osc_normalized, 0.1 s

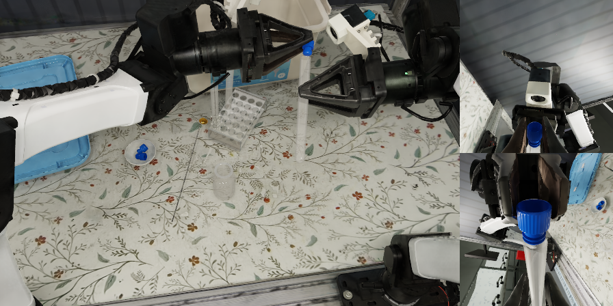R 212 -153 295, 12 98 -16, 34 -19 -92, 13. L 285 -156 324, -2 -100 6, -34 6 94, 14. Camera -141 8 711, 54 -8 -84, -14 -99 0

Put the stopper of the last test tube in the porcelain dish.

[0.000, -0.004, -0.001, -0.001, 0.003, -0.004, 1.00, 0.046, -0.012, 0.020, 0.000, 0.000, 0.000, 0.86]
